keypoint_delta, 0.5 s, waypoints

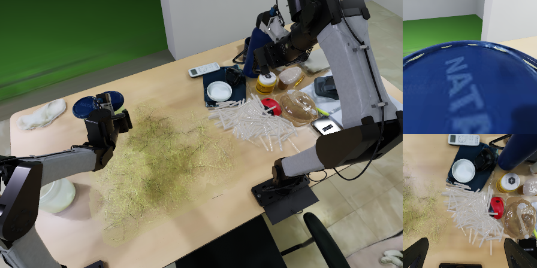R 192 432 499, -21 88 42, 91 2 42, 92. L -322 638 483, -17 37 91, 98 2 18, 78. Camera 742, -1 85 52, 100 1 0

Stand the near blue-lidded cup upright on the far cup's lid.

L493427504491485504506488504
